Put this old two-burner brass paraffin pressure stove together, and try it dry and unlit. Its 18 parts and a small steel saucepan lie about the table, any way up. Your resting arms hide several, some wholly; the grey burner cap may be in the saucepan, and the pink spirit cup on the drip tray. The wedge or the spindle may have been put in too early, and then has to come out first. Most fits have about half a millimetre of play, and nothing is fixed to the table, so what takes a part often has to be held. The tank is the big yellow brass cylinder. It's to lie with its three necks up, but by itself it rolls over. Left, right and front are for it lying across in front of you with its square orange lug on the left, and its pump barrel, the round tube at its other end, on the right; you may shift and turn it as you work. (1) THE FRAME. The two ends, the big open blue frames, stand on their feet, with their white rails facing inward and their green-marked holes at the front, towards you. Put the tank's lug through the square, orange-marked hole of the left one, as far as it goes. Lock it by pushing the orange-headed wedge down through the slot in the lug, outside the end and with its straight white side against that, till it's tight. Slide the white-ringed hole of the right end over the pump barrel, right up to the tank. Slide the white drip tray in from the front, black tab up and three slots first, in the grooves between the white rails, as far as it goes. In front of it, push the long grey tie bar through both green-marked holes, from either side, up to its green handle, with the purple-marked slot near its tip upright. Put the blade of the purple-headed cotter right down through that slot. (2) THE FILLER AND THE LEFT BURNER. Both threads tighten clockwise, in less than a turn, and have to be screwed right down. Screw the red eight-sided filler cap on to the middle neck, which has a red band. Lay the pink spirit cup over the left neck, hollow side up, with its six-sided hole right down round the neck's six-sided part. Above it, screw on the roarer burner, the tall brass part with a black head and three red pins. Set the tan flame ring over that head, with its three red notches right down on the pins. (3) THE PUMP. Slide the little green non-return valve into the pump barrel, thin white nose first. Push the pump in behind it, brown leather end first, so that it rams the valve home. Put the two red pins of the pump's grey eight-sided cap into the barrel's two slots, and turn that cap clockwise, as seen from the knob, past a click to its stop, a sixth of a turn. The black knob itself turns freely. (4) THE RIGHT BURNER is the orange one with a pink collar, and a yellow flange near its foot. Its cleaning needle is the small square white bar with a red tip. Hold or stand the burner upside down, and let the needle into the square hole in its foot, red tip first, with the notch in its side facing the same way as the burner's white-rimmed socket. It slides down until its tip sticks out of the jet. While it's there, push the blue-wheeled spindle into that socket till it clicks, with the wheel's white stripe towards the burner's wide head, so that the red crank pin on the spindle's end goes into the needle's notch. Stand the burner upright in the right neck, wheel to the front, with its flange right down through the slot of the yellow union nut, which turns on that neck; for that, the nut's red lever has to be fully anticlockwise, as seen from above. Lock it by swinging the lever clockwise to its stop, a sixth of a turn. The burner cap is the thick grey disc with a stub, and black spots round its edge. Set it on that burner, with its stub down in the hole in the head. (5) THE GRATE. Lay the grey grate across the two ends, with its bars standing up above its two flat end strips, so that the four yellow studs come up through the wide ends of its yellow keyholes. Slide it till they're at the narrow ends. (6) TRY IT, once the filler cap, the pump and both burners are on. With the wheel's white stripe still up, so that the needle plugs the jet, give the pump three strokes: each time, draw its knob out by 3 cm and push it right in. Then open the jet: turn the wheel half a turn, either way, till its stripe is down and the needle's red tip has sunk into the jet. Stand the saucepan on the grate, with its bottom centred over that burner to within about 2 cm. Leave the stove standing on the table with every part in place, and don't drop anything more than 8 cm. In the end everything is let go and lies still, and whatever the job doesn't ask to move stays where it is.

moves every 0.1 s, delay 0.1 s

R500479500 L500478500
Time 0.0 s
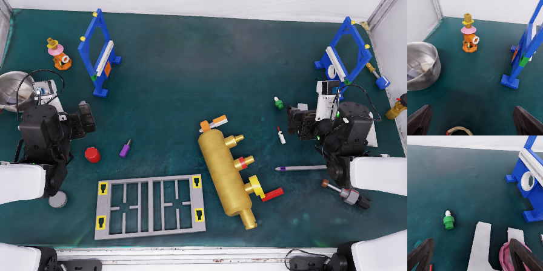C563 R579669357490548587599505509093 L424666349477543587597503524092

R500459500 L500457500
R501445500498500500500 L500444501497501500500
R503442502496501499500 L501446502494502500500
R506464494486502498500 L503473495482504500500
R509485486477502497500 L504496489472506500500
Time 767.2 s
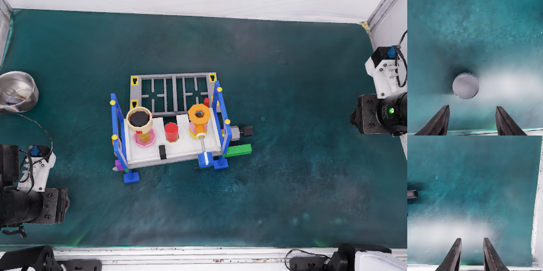C563 R588630326500591541600499501027 L430671291504596528600497497052

L494498505504496503500
L494498505504496502500
L495498504503497502500
L496498503502498501500
L498499501
hold
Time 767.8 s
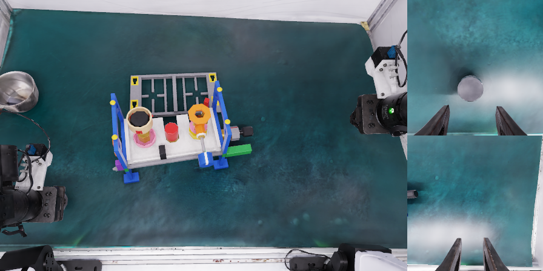C563 R588630326500591541600499501027 L429670292502595531600499499052

hold
hold
L500508502
L499514504
L499516505500500501500
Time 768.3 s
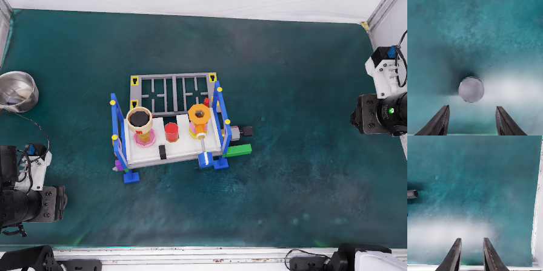C563 R588630326500591541600499501027 L428671292501595531600499500052

L499514507
L499510509
L499509508
L500508507
L500507507
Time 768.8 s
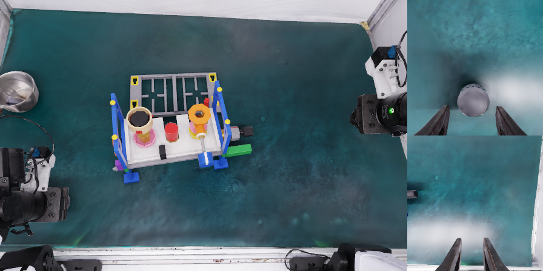C563 R588630326500591541600499501027 L428677293500595530600499501052

L501507506
L501506505
L501505504
L501504504
L501502503
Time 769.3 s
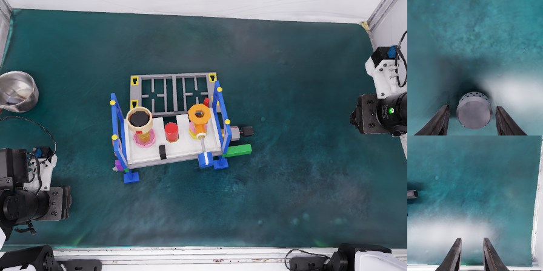C563 R588630326500591541600499501027 L427679294500595531600500502052

L502502502
L502501501
L502501500
L502501500
L502501500499502500493
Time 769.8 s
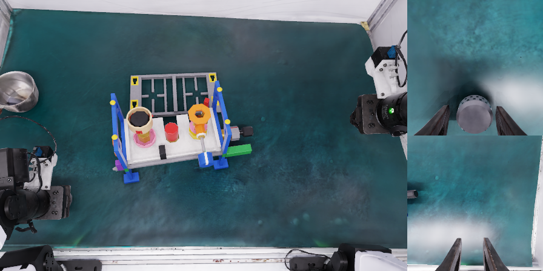C563 R588630326500591541600499501027 L427680295500595532600500502052

L501501500499502500493
L501500500
hold
hold
hold
L500499501500500500460
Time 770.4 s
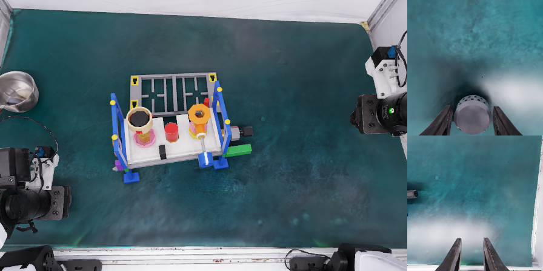C563 R588630326500591541600499501027 L428680295500595531600500501045

L500499501500500500460
L500499500500500500463
L500499501500500500463
L500499501500500500463
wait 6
R488504502504494504523 L500484502
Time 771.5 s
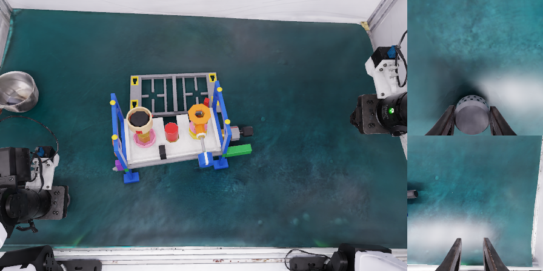C563 R588630326500591541600499501027 L428680295500595530600500501038

R477507505508488508523 L501469503501501500490
R471508505510485510513 L504458506501503500490
R469504506512484510500 L508458503499504500490
R469500508514483510500 L511462500496505500490
R476498507511487508500 L508477495495503499490
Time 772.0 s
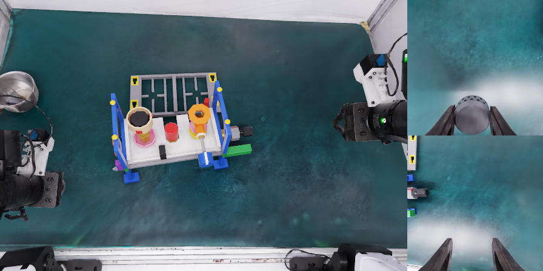C563 R582634326489588545599507512049 L429666300501594535600500496038

R476497506511487507500 L508478495495502499490
R475497505511486508500 L510476495495502499490
R472500503511485508500 L513466501496504500490
R477499503510487507500 L510473501497502500490
R476497503511487507500 L510476500496502500490
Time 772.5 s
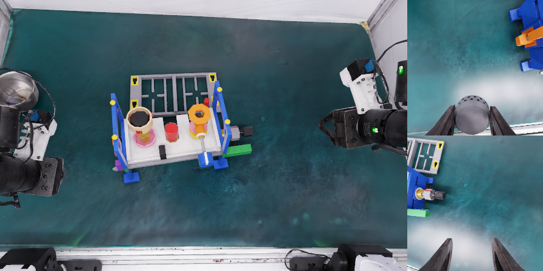C563 R575635326475582551596513525049 L434652303504594535599500488038

R476497502511486507500 L513476498495503500490
R473497499512484508500 L517468502497505500490
R477496500510487507500 L512475501498503500490
R477496499511486507500 L513478501497503500490
R476495498512486507500 L516479501496504500490
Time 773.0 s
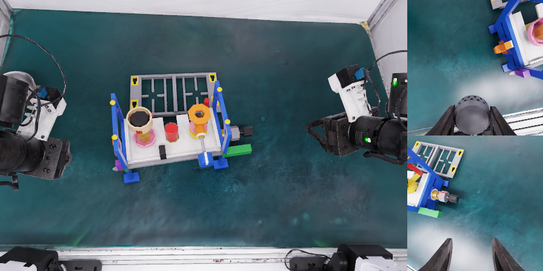C563 R568636326463575555591517538049 L440640306507594533598500479038

R474497496513484507500 L523473506497506500490
R477495497511487506500 L516479504498503500490
R478494497512486506500 L518483504497503501490
R477494496512485507500 L521485504496504501490
R475496493513484507500 L528481509497506501490
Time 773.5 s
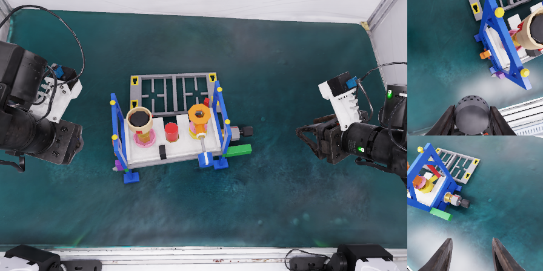C563 R562637324451567556584518551049 L449631310511594531595499470038

R479495494511486506500 L520486506498503501490
R479494493512486506500 L521490506498503501490
R479493492513485506500 L524492507497503501490
R477495489513484507500 L533490511498505501490
R480494491511486506500 L524494509498503501490
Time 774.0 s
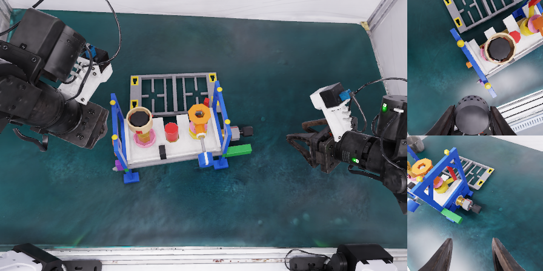C563 R557637322440557556575517564049 L462624315514595529592499460038

R480494490512486506500 L524497508498502501490
R480494489513485506500 L526498508498503501490
R479496485513484506500 L534498512499504501490
R482494488511486505500 L527500508499503501490
R482494487512486506500 L526504508499502501490
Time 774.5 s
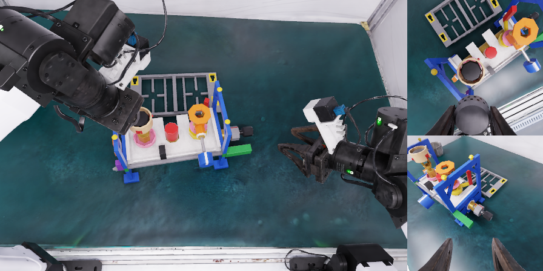C563 R551638318430548552565513575049 L476622320517595527587498452038

R482495485513485506500 L528505509499501501490
R481498482514484506500 L536506513500502501490
R484495485512486505500 L528506510
R488494491509490504500 L527509511500501501490
R492493495506493503500 L529509513501501500490
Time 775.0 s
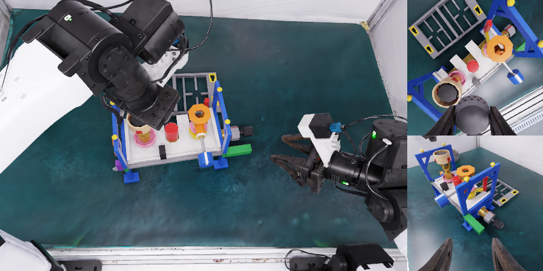C563 R547638313421539548554508584049 L489624323518595524584498446037

R494495496504495502500 L534511515501501500490
R494497495503495502500 L529511513
R495498495503496502500 L523512513501500500490
R496499496502497501500 L517510513
R497499498 L516510514
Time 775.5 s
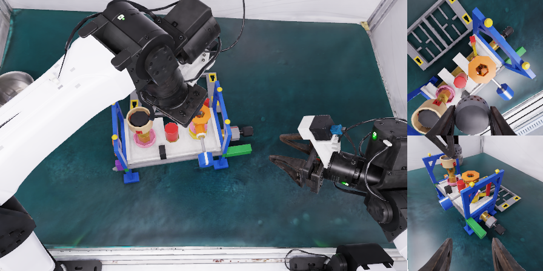C563 R546637313419535546551506586049 L500628327518595524582498443037

R499499499 L515510513
L513509511
L510508509
L509506509
L508506508501499500490
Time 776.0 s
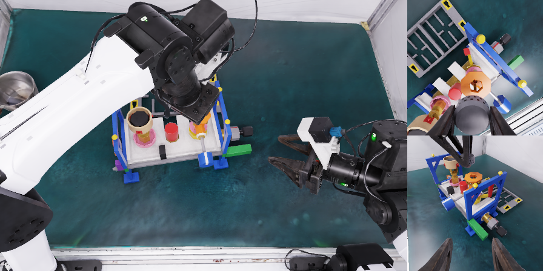C563 R545637312418534545549505587049 L505631330519595524582499443037

L508506509
L507507508
L506506507
L503505505
L502503504
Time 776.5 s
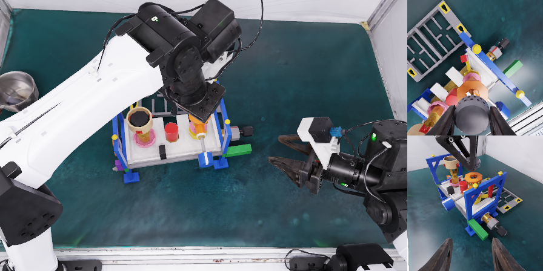C563 R545637312418534545549505587049 L508632332519595524582498442037

L501503504
L501503503
L501503503
L500503503
L500503502
L500502501
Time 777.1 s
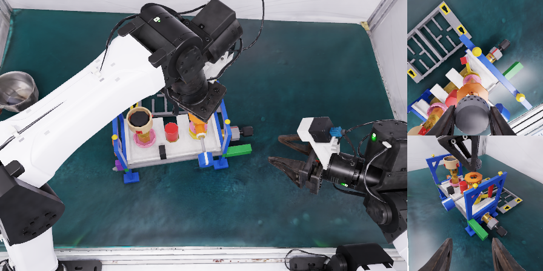C563 R545637312418534545549505587049 L508633332519595525582499443037

hold
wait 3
L499504499
L498507498501500500490
L498506498
L498504497503500500490
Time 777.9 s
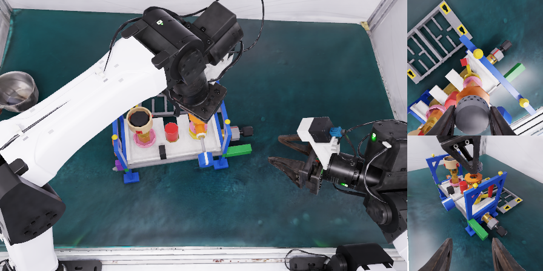C563 R545637312418534545549505587049 L508635333517595524582500443037

L499497499505500498490
L499495498505500498490
L499491499504500497490
L499491498502500498490
L499491498502500498490
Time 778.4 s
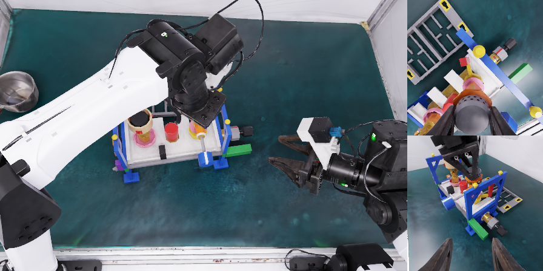C563 R545637312418535545549505587049 L508638333516595527582502443037

L499491497
L499490498
L499491498
L499492499
L499495499
hold
